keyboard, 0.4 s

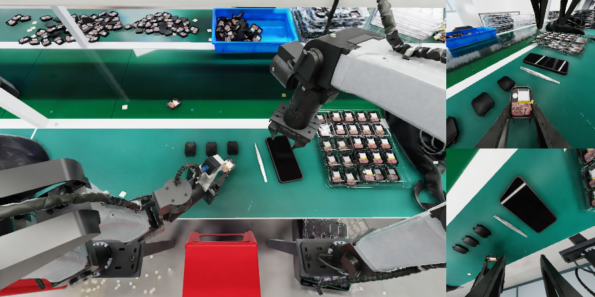R 164 428 223, -1 100 -9, 82 -4 -58, 52. L 0 506 167, 69 33 65, 68 3 -74, 36. Camera 562, 1 91 42, 100 -1 0

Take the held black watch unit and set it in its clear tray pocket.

R> a34 f3 w1 i1 e3 l1 L> d23 w7 i1 x36
